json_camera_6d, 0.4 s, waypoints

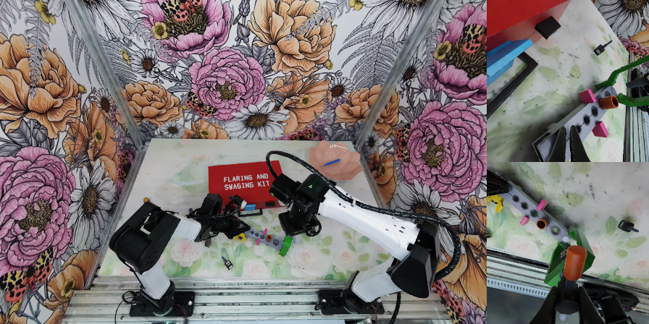R 158 224 742, -3 64 77, 95 -21 22, 22. L 12 251 881, 85 25 47, 44 16 -88, 4. Camera 881, 1 -65 -76
{"right": {"position": [0.158, 0.224, 0.742], "rotation": [-0.298, -0.737, 0.606, 0.954, -0.209, 0.215], "gripper": 0.022}, "left": {"position": [0.012, 0.251, 0.881], "rotation": [0.296, -0.955, -0.029, 0.440, 0.163, -0.883], "gripper": 0.004}}

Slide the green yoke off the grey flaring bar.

{"right": {"position": [0.175, 0.228, 0.735], "rotation": [-0.308, -0.718, 0.624, 0.951, -0.240, 0.193], "gripper": 0.011}, "left": {"position": [0.003, 0.266, 0.891], "rotation": [0.313, -0.949, 0.037, 0.491, 0.128, -0.862], "gripper": 0.003}}
